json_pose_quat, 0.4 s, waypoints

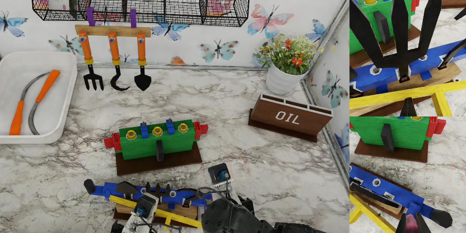R 187 -125 129, 67 22 -71, 31 -95 0, 14. L 172 8 74, 77 -39 -51, -45 -89 0, 0. Camera 1 -4 698, 59 -7 -80, -3 -100 6
{"right": {"position": [0.187, -0.125, 0.129], "rotation": [0.062, -0.913, -0.145, -0.376], "gripper": 0.014}, "left": {"position": [0.172, 0.008, 0.074], "rotation": [0.116, 0.844, -0.201, 0.484], "gripper": 0.000}}

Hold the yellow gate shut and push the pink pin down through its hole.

{"right": {"position": [0.187, -0.124, 0.134], "rotation": [0.061, -0.914, -0.145, -0.375], "gripper": 0.000}, "left": {"position": [0.177, 0.010, 0.077], "rotation": [0.109, 0.843, -0.185, 0.494]}}
